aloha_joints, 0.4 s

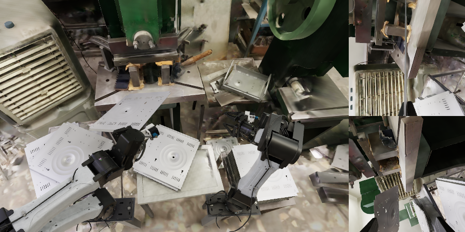R joints -29 107 37 26 -67 60, 370 -280 77, 70 66 -28, -34 -3 -94, 65. L joints -47 48 36 -27 -44 47, 255 150 218, 89 6 -45, -42 -27 -87, 2. Camera -123 0 880, 54 -3 -84, -4 -100 1
[-0.814, 0.833, 0.634, -0.478, -0.767, 0.817, 0.02, -0.508, 1.868, 0.639, 0.454, -1.166, 1.043, 0.69]

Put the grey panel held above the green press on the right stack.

[-0.647, 0.779, 0.527, -0.088, -0.378, 1.083, 0.00, -0.407, 1.870, 0.734, 0.569, -1.203, 1.221, 0.69]
